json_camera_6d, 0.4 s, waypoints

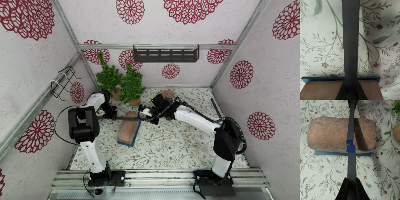R -20 126 725, -61 40 69, 20 -76 62, 14. L -267 140 831, 17 67 72, 26 -74 63, 14. Camera 795, 0 -63 -77
{"right": {"position": [-0.020, 0.126, 0.725], "rotation": [-0.767, -0.514, -0.385, 0.200, -0.761, 0.617], "gripper": 0.014}, "left": {"position": [-0.267, 0.140, 0.831], "rotation": [-0.951, -0.084, 0.297, 0.260, -0.736, 0.625], "gripper": 0.014}}

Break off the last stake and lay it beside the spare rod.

{"right": {"position": [-0.002, 0.126, 0.721], "rotation": [-0.792, -0.503, -0.345, 0.212, -0.757, 0.618], "gripper": 0.000}, "left": {"position": [-0.278, 0.136, 0.837], "rotation": [-0.965, -0.093, 0.244, 0.229, -0.748, 0.623], "gripper": 0.000}}
